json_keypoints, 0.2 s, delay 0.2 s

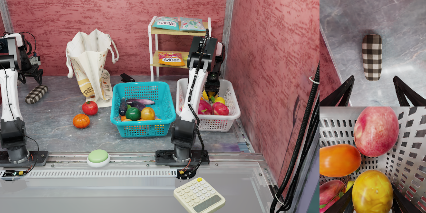R 420 -475 53, 10 0 -100, 99 -10 10, 63. L 484 411 95, 22 -5 -98, -18 -98 1, 84. Camera -861 -207 761, 86 -1 -52, -1 -100 0
{"right": {"points": [408.5, -475.1, 172.5, 379.4, -471.0, 49.0, 461.2, -479.7, 57.1]}, "left": {"points": [457.8, 416.8, 211.9, 474.4, 359.9, 95.3, 492.9, 462.5, 94.5]}}

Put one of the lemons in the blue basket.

{"right": {"points": [406.1, -473.6, 236.3, 379.1, -468.8, 113.3, 455.5, -476.7, 120.4]}, "left": {"points": [457.6, 416.9, 212.1, 474.4, 360.0, 95.4, 492.9, 462.8, 94.7]}}
